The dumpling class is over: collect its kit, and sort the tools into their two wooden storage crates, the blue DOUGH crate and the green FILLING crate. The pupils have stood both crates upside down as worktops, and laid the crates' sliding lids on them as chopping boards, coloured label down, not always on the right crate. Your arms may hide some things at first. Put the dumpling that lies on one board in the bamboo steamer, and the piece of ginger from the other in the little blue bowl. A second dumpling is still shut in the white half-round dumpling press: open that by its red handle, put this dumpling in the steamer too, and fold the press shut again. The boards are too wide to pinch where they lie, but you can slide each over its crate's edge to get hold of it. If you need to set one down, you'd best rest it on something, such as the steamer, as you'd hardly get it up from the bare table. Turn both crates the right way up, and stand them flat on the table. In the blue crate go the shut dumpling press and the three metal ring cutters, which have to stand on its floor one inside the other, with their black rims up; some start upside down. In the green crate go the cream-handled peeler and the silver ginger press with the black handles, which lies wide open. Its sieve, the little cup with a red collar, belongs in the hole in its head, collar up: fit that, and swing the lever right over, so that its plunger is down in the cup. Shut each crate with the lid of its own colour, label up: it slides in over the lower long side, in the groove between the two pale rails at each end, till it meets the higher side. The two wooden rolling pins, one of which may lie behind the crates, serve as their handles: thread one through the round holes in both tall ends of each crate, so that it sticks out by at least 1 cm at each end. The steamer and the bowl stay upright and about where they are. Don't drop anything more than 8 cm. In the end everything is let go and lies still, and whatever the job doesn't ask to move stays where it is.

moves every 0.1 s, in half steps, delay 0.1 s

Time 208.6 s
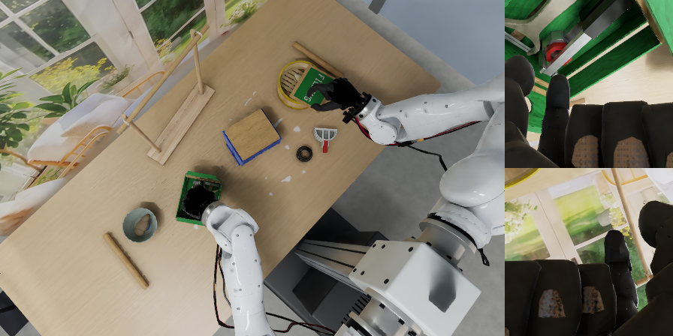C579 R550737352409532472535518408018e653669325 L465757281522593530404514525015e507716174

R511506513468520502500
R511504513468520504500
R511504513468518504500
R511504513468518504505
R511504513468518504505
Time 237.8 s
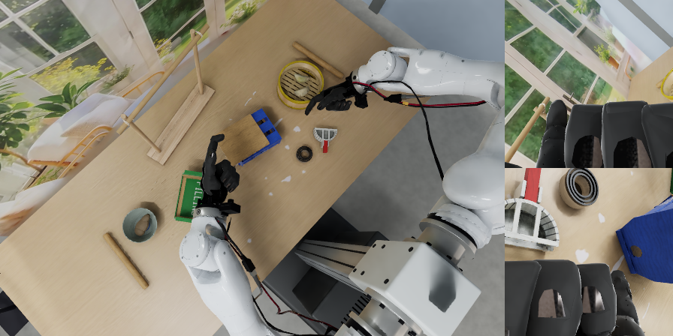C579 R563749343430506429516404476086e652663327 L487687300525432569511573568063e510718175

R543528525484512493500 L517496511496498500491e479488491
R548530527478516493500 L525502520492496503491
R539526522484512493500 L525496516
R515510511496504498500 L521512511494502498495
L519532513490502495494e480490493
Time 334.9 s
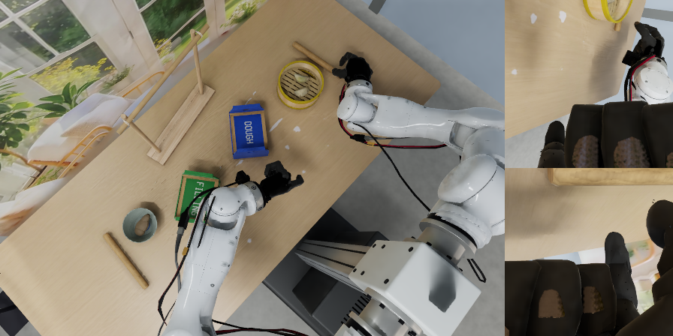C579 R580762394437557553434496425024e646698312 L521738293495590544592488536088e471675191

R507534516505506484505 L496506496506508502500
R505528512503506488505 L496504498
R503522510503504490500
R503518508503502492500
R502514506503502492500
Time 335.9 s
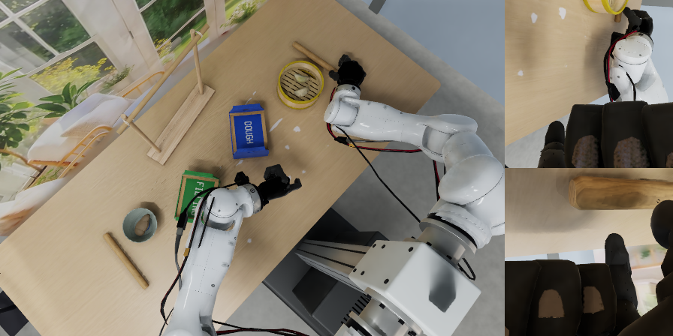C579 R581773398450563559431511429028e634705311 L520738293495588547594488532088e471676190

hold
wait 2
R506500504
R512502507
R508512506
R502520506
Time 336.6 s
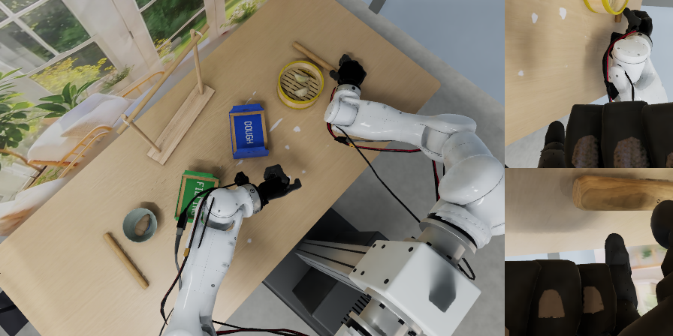C579 R582773399450563559431512429028e633705311 L520738293495588547594488533088e471676190

R496520502
R496514504
R496514504
R498514504
R498516502
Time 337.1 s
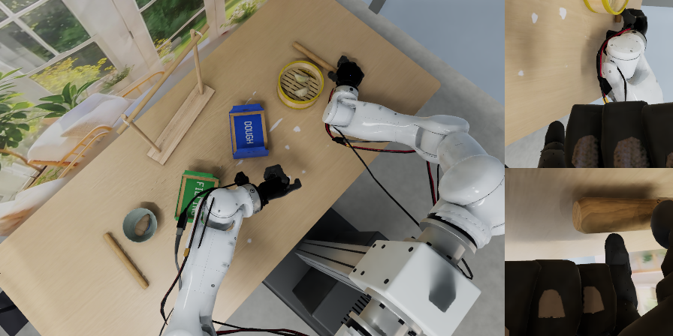C579 R581778400450564559431512429028e630707311 L520738293495588547594488533088e471676190

R498514502
R498510502
R498504502500500502470
R498502502500500502470
R500502500500500500484
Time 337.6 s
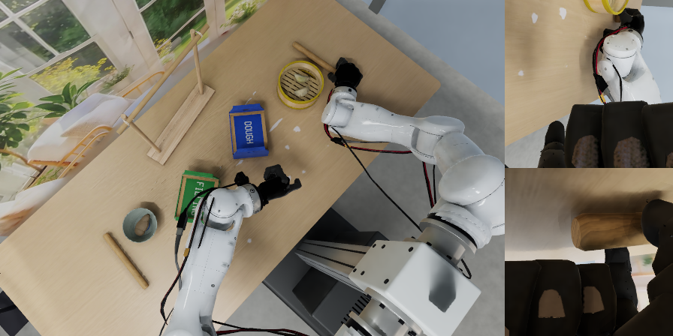C579 R581780400450563559431511429020e628708311 L520738293495588547594488533088e471676190

R500500500498500500484
R500500498498500500484
hold
hold
hold
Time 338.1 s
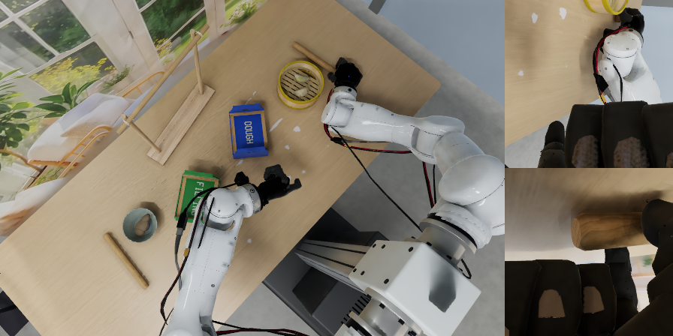C579 R581780400450564559431511429020e630707312 L520738293495588547594488533088e471676189

hold
R498470498500498500490 L504510472508510503487
R496442496500496502490 L508520444516518505487
R492450499 L511518453510514501495
R483452489504490504490 L515514457510514501483
R479444479502482506490 L513516449516518505483
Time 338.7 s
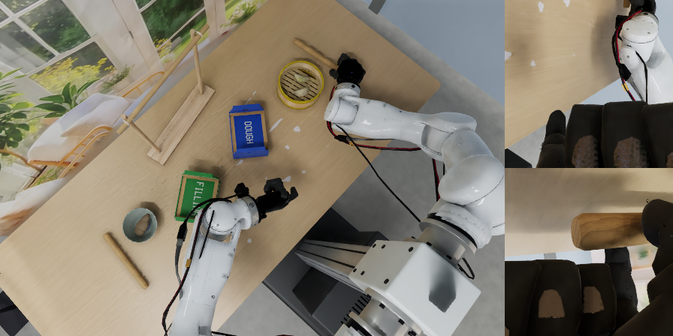C579 R580771399447563557433510426020e636703313 L520742284498583555597489521066e471676183

R477434479502480506490 L514522437516520503494
R474434474502478506490 L518526443514520503485
R470436470501478508490 L517530447512520505485
R472436472503478508490 L519532447512520505500
R479456481502484506490 L514520465506512504500
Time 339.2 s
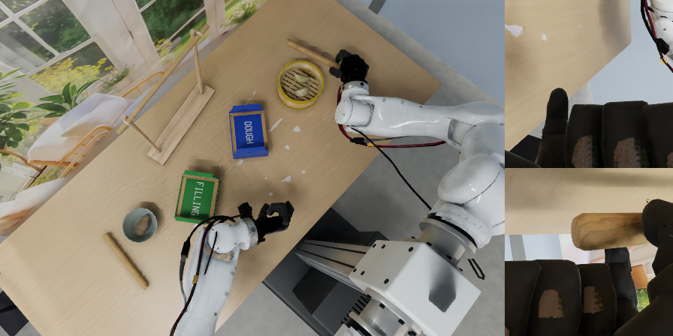C579 R574755392434559547447508415020e647693316 L523749270504575566600493503042e472677176

R479456481502484504490 L514524473502512504489
R476444474502480506490 L518530473506516506489
R472434472504476506490 L518542467504516506500
R479456481502484504490 L509528479502510504500
R478460475500482504490 L502510494
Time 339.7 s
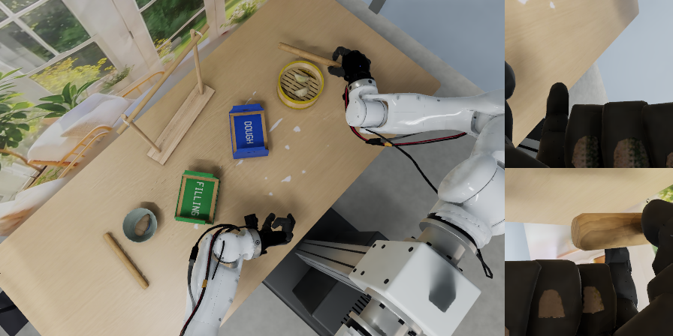C579 R569743387425555536461507408020e654681319 L526757262508574567600498491031e472678175

R474452464500474504490
R474450466502476502490
R472458460500474500490
R469458450498468498490
R478470463498476498490
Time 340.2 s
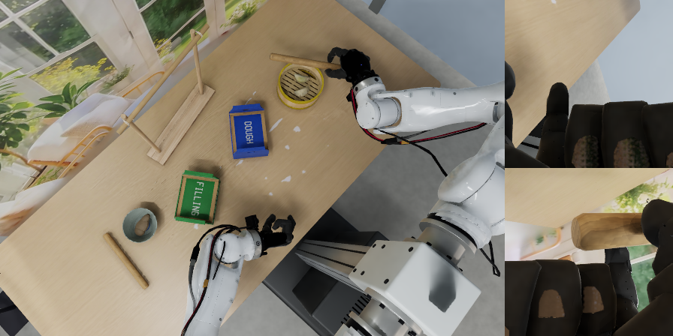C579 R562732377418555517484506402020e657667322 L526757263508574567600498491031e472678175

R479476459498476496490
R475476446496468494490
R482482463498478496490
R482488461498478494490
R476488442497468490490
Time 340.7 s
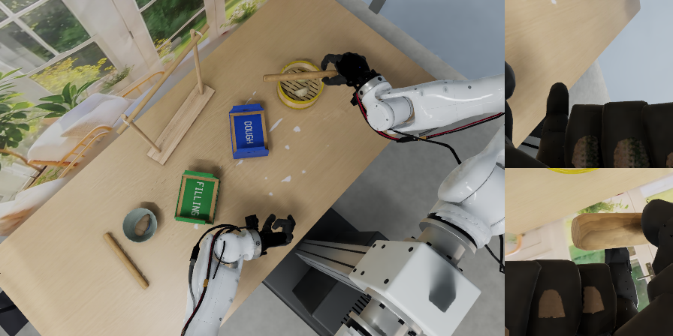C579 R557727367419559498505503400020e658654323 L526757263508574567600498491031e472678175

R474488440497468490490
R477494446497472490490
R484496463499480492490
R489494477500486496490
R489498477498488496490
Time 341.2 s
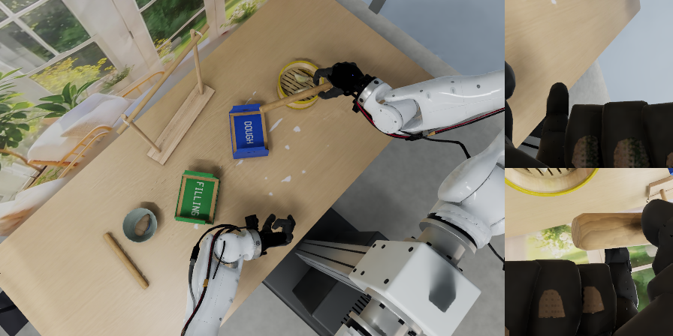C579 R552726355427565478528499404020e657647324 L526757263508574567600498491031e472678175

R490500473498486496490
R483502457499476492490
R477506444499468488490
R474508438499466490490
R476512436499464490490
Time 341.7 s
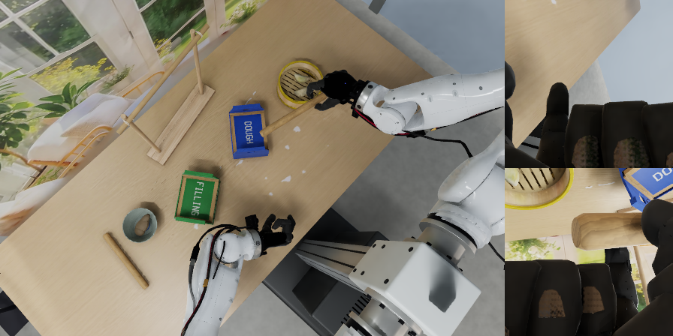C579 R548728343440570463548495413020e657648324 L526757263508574567600498491031e472678175

R476520436501464492490
R476522440500464494490
R477530444500466494490
R477534450504468496490
R486522471502482498490
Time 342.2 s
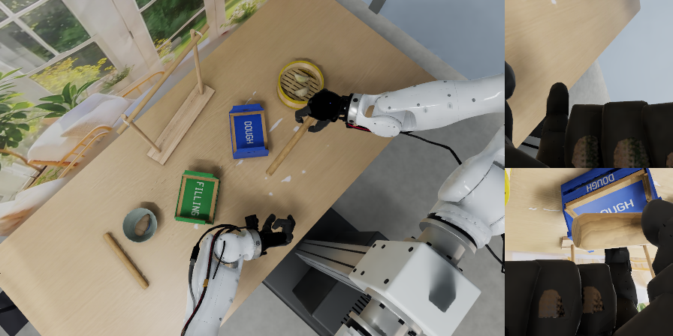C579 R542735327461575447574491434020e658658323 L526757263508574567600498491031e472678175

R488524473502482500490
R484538461506470500490
R488532467502480500490
R488532475502482500490
R488538471506476502490
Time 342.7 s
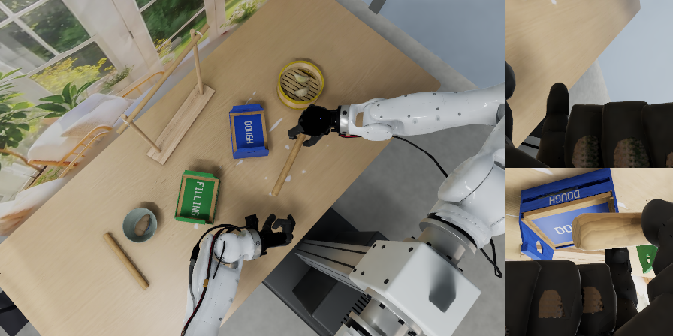C579 R539743318472577442586493449020e657672320 L526757263508574567600498491031e472678175

R490540471504480502490
R493524486502490500490
R495520488502490500490
R495520488504488502490
R495520488502490502490
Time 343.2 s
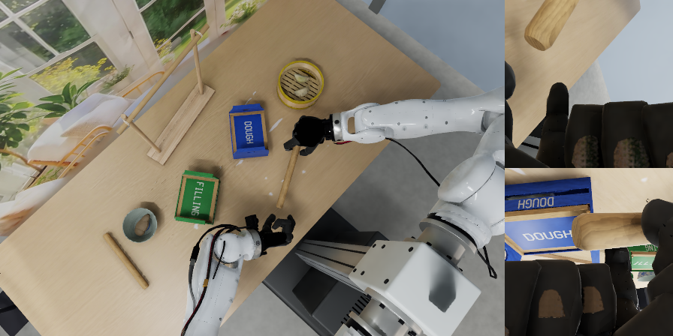C579 R538750313480578441592495461020e655680319 L526757263508574567600498491031e472678175

R495516490502492502490
R495514492502494502490
R496512494502494500490
R496512494502494500490
R494512494502494500490
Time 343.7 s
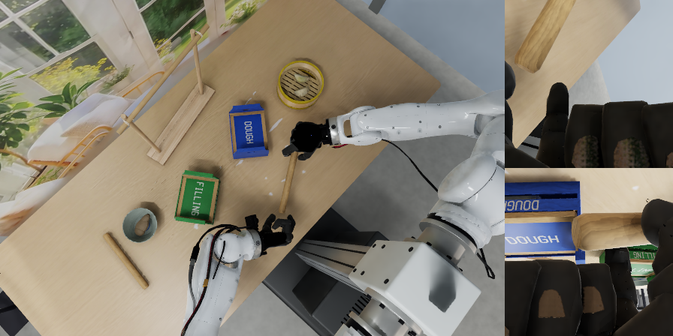C579 R537754310483579442595497468020e653684318 L526757263508574567600498491031e472678175

R496510494
R498504498
hold
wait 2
L503506518
L506510532500502498500
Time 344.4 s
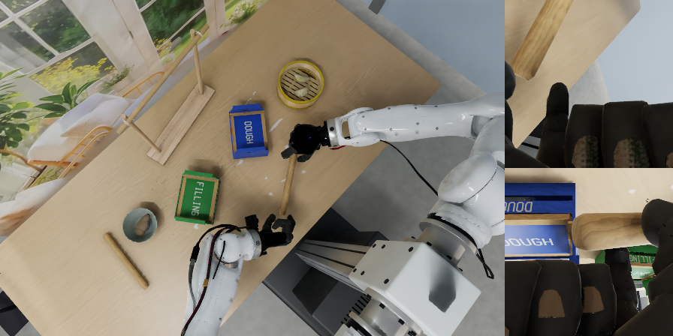C579 R537755309484579441595497469020e653685318 L527757264508573567600498491031e473679176

L506508524
L503512516
L505516514
L507516516500500498500
L503510510
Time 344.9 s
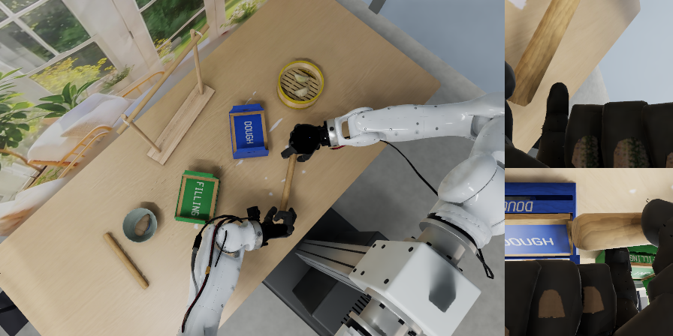C579 R536755309484579442595497469020e653685318 L528760269510573567599497489031e473681182

L502510506
L504510506
L505512508
L503512510
L503512508
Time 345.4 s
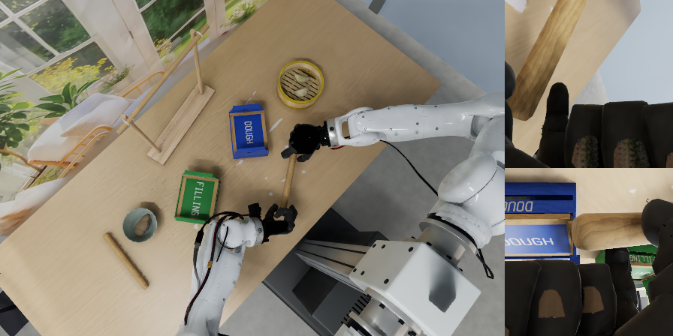C579 R536755309484579442595497469020e653685318 L529762272510573567599496489031e474683185

L502508504500500502469
L500504500500500502469
L500502500500500500485
L500502500500500500485
L500502500500500500485
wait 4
R500500500500498502515
R500500500500498502515
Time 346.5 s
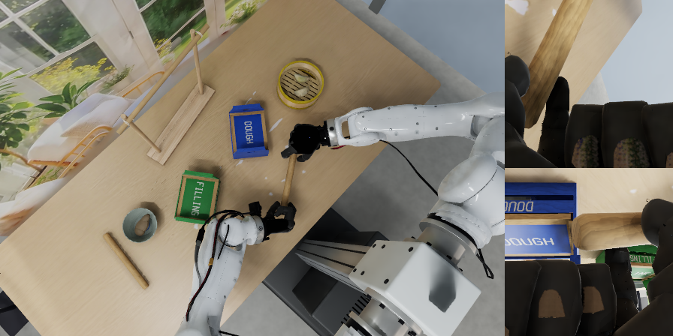C579 R536755310483579442595497469019e653685318 L529763272510573567599497489019e474684186

R500502500500500500511
hold
hold
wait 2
R499486512
R501472522
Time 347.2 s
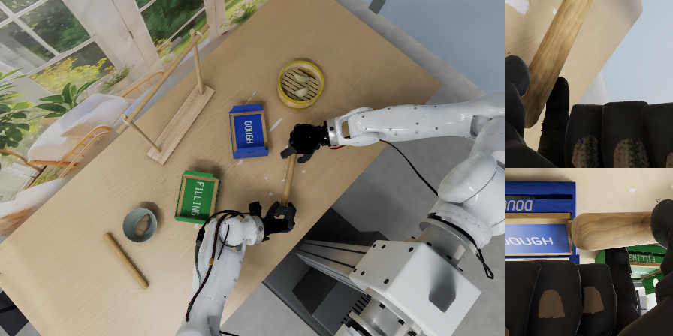C579 R536754310484579441595497469027e653684318 L529763272510573567599497489019e474683184

R500460532504498500505 L494492472498492506490
R500458530506498500505 L486486443495484512490
R501472520 L497484454498490506490
R506484506518496503520 L494484468496490504490
R510490499530492504520 L474486466491484509490
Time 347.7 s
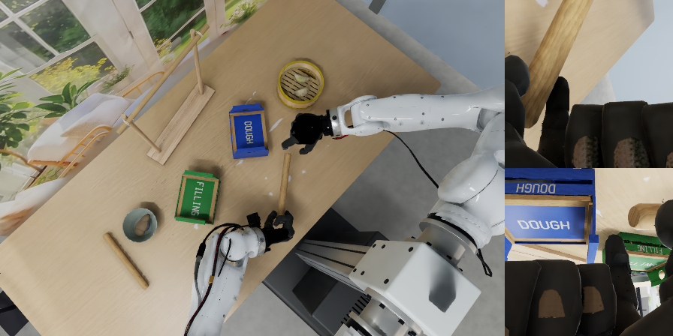C579 R537747316484583447595500470041e654679320 L526762264498576565600503500019e473679175

R513492491532490504527 L455490475487480511490
R511496487526490504521 L456492493487482509490
R509498489518494501509 L466494504492488505490
R506498492514496501520 L473496508494490504490
R506498492512496501519 L475498510494492504490
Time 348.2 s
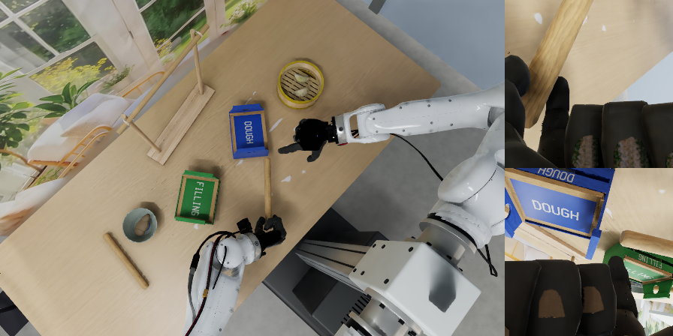C579 R539746315484593466597508478079e656674321 L516762261483581556599511513019e472676170

R504500494510496501508 L473500512496494502490
R504500494508498501500 L477500511496494502490
R504500496506498500500 L482502507496494502490
R504500496504498500500 L486500507496496502490
R502498498506498500500 L484500507496496502490
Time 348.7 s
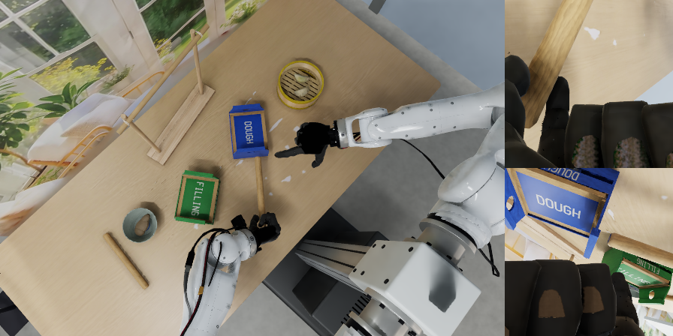C579 R540746314484595472597511480088e656673321 L511762263479583551598514517019e472675172

R502498496506498500500 L484498507498496502490
R504500496504498500500 L486500507498496502490
R504500496 L492498505
L496498504
hold
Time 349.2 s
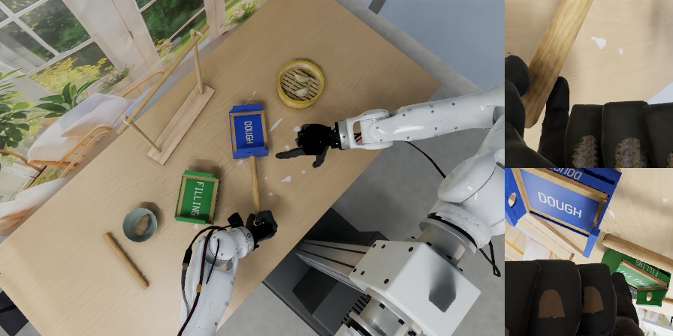C579 R540746314484596475598512482088e657672321 L509763264477584550597515519019e472675173

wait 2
L498496504
L498494506498500500490
L499496510
L499498514
L497498516
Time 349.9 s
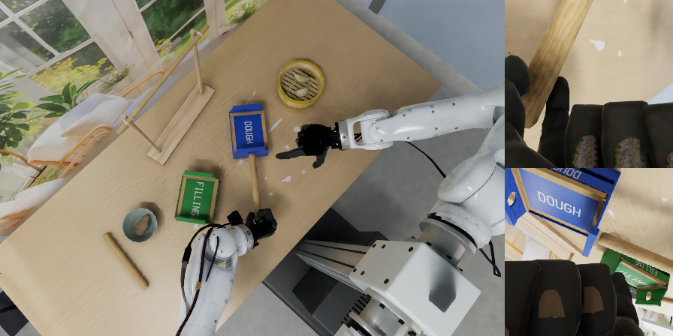C579 R540746314484596475598512482088e657672321 L508762266477584549597515519019e471675174

L497498516
L497500508
L497500508
L497500512
L499498510
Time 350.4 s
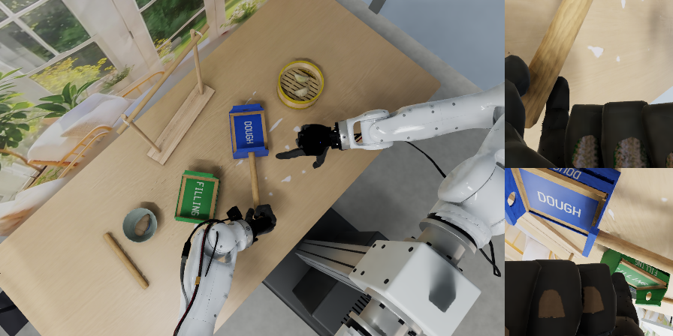C579 R540746314484596475598512482088e657672321 L508762269477584549597515519019e471676176

hold
hold
hold
L500498494496502498490
L501498488494504498490
L498500500
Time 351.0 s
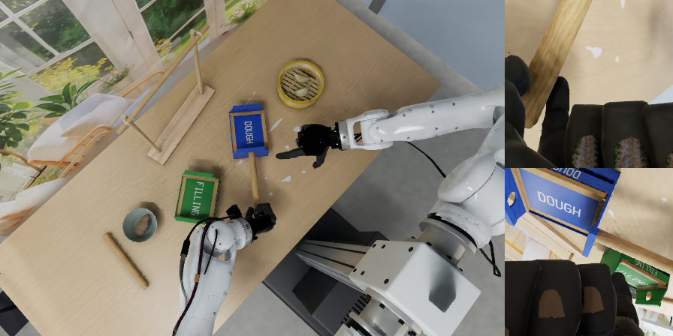C579 R540746314484596475598512482088e657672321 L508761269478585547597515518019e471676178

L499502510
L499502508
L499500508
L499500512
L499500510
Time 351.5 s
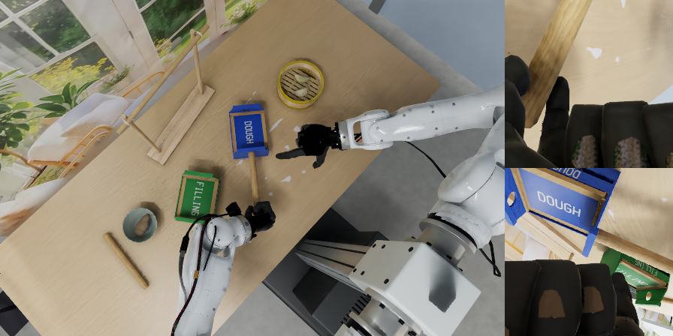C579 R540746314484596475598512482088e657672321 L508762271479586547597515517019e471676180

L497500508
L497500510
L497500510
L498500504
hold
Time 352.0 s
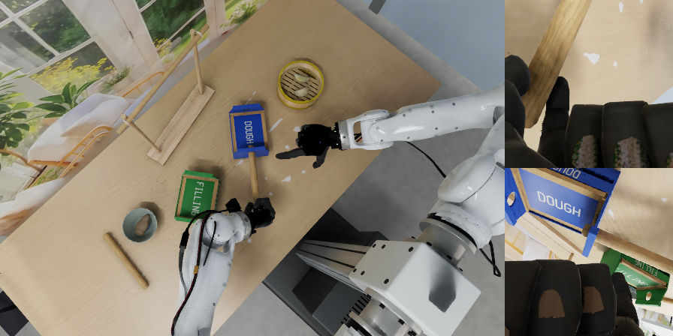C579 R540746314484596475598512482088e657672321 L507762273479586547597515517019e471677183

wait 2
L499500520
L495500542
L495500552
L493500550
L493500550
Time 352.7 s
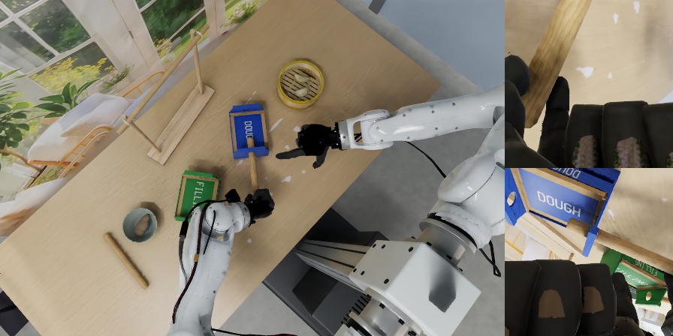C579 R541746314484596475598512482088e657672321 L507762282479586547597515517019e472678190

L493500552
L493502552
L493502550502498502490
L493500546
L493500540
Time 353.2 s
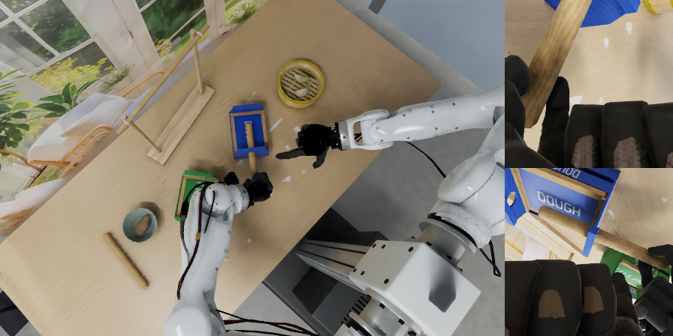C579 R541746314484596475598512482088e657672321 L506762295478585547597515518019e474680200

L494500532
L495500518
L497500514
L499500516
L499500518
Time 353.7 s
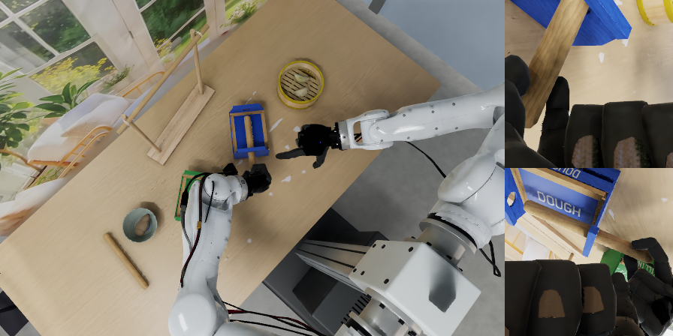C579 R541746314484596475598512482088e657672321 L505762300478585547597515518019e476680206

L497500516
L497500514
L499500516
L499500512
L500500506
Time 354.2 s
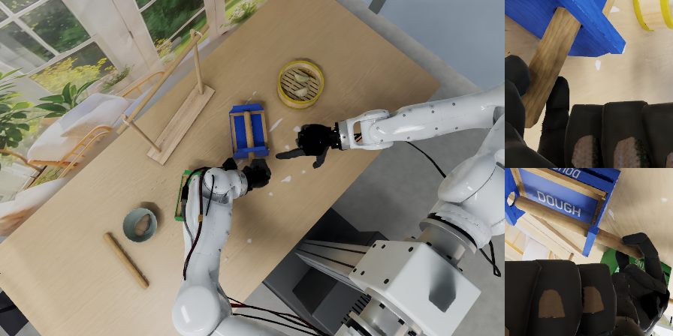C579 R541746314484596475598512482088e657672321 L505762304478585547597515518019e477681209

hold
hold
hold
L502498506
L501498514502498500490
L499500518
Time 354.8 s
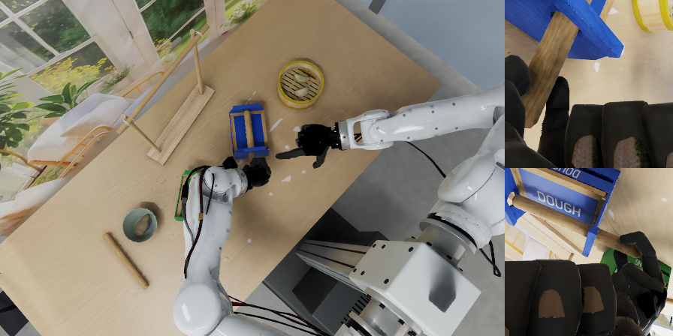C579 R541746314484596475598512482088e657672321 L505762305478585548597515518019e478681210

L499502518
L499502516
L497500514
L497500510
L497500510
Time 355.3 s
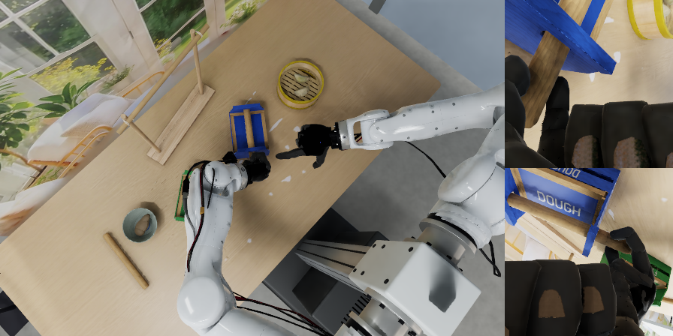C579 R541746314484596475598512482088e657672321 L504762309477585548597515519019e479681214

L497500512
L497500510
L500500506
hold
hold
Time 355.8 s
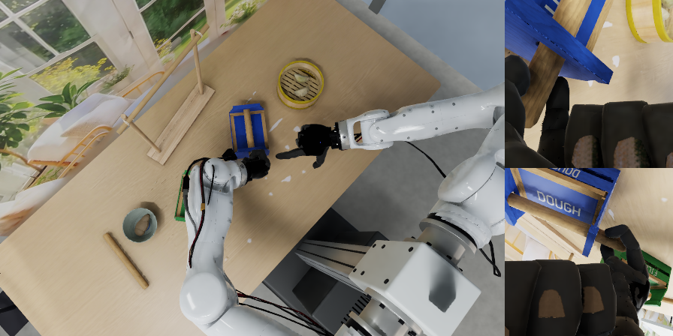C579 R541746314484596475598512482088e657672321 L504762310477585548597515519019e480681215

hold
hold
L498500500500500500516
L498500500500500500516
L500500500500500500513
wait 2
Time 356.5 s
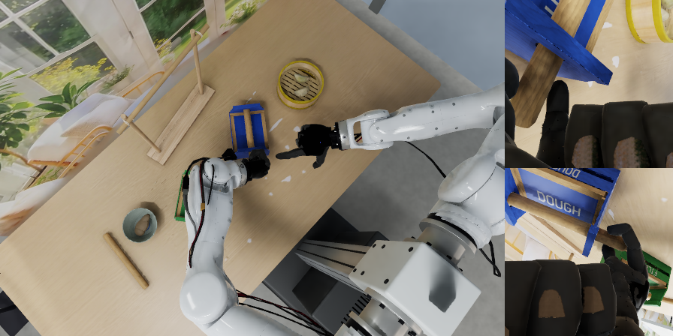C579 R541746314484596475598512482088e657672321 L504762311477585548597515519028e480681214

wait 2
L504500470
L508500442
L510502433
L518502439
L503498456
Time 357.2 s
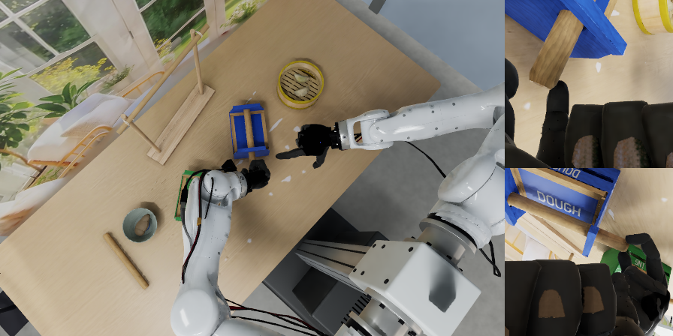C579 R541746314484596475598512482088e657672321 L504762300477585548597516520029e476680206

L490494471
L481492491
L478490501
L481494517
L488498527
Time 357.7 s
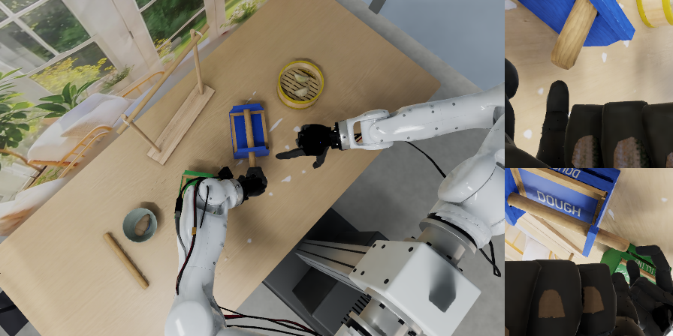C579 R541746314484596475598512482088e657672321 L500760298477585548597515519029e474679203

L496500526
L493500520
L493500518
L495500516
L495500516
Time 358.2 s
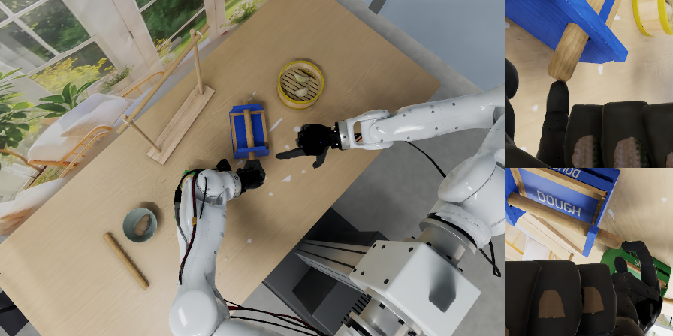C579 R541746314484596475598512482088e657672321 L500760303477585548597515519029e476680208

L495500516
L495498514
L497500508
L498500502
hold
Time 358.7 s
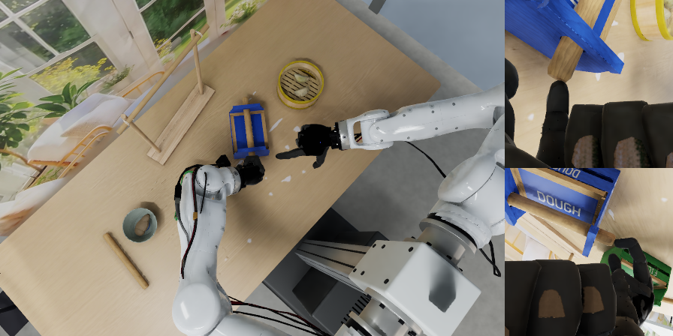C579 R541746314484596475598512482088e657672321 L500760305477585548597515519029e476680208

hold
L500484476500496494500
L503470454503492488500
L505462458505484480500
L512460471508480472500
L507462480510478471500
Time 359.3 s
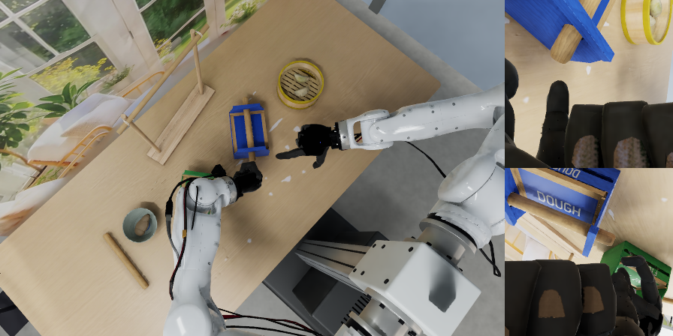C579 R541746314484596475598512482088e657672321 L499752298485586549595499532029e474680197

L505464484510478469500
L507464486508478468500
L505466484508478470500
L503466484510478471500
L499470482508476470500
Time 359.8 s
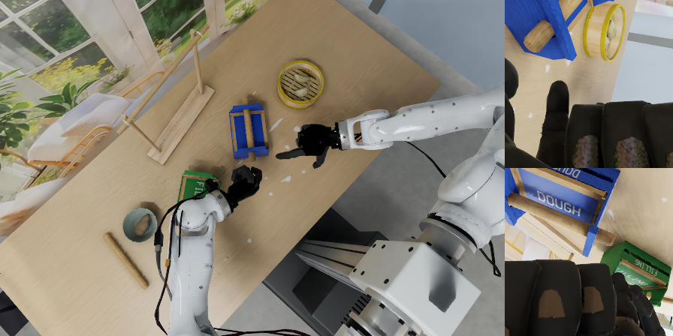C579 R541746314484596475598512482088e657672321 L498744295496585553583473549029e473682185

L497474482508476470500
L495478480510478471500
L491482477508478470500
L489484477508476470500
L485488477508476472500
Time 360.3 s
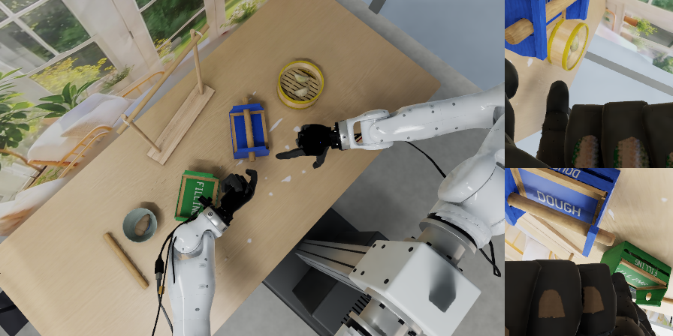C579 R541746314484596475598512482088e657672321 L495738290506580560559449562029e476685173

L486494473508476472500
L480496473508476470500
L478500471508476470500
L474502470508476472500
L474504468508474472500
